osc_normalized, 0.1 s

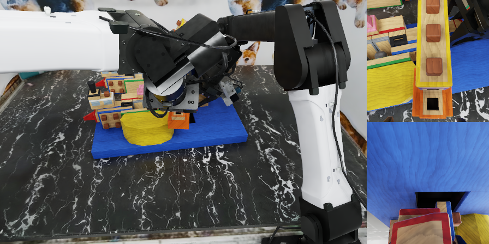R 407 -95 80, -6 55 -83, -99 -11 1, 43. L 262 -39 196, 69 -9 -72, -12 -99 0, 51. Camera -158 -35 505, 74 -4 -67, -6 -100 0

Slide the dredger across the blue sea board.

[0.004, -0.015, 0.000, -0.005, 0.003, -0.001, 1.00, 0.000, 0.000, 0.000, 0.000, 0.000, 0.000, -0.12]
